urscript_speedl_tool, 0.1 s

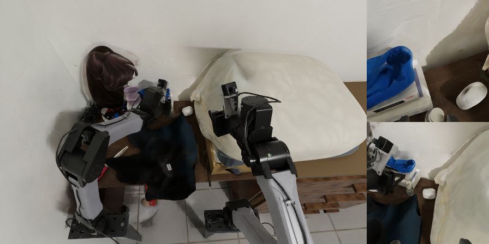R 117 502 376, -31 47 83, 94 0 35, 49. L -70 709 583, 30 54 79, 95 -5 -32, 33. Camera 849, 1 83 55, 100 -1 0

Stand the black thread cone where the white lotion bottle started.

speedl(in_tool([0.000, 0.000, 0.000, 0.00, 0.00, 0.00]), a=5) # right
rq_move(116) # right
speedl(in_tool([-0.107, -0.153, -0.184, 0.14, -0.12, -0.04]), a=5) # left
rq_move(131) # left
